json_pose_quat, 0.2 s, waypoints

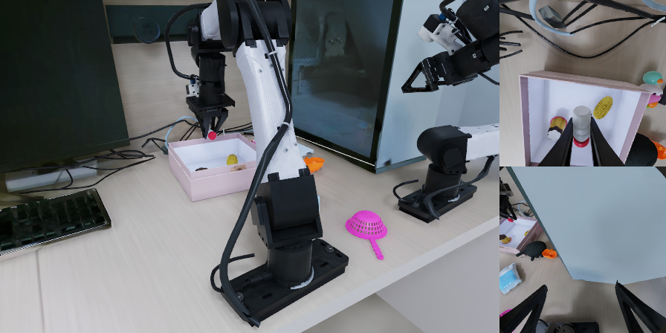R 111 -253 230, 83 -2 -55, 0 -100 3, 92. L 437 93 99, 22 -3 -98, -4 -100 2, 19. Camera -304 495 377, 75 -53 -41, -58 -82 0
{"right": {"position": [0.111, -0.253, 0.230], "rotation": [0.014, 0.881, 0.007, 0.474], "gripper": 0.092}, "left": {"position": [0.437, 0.093, 0.099], "rotation": [0.013, 0.994, -0.021, 0.111], "gripper": 0.019}}

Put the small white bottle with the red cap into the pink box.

{"left": {"position": [0.437, 0.088, 0.061], "rotation": [0.009, 0.994, -0.056, 0.095], "gripper": 0.000}}
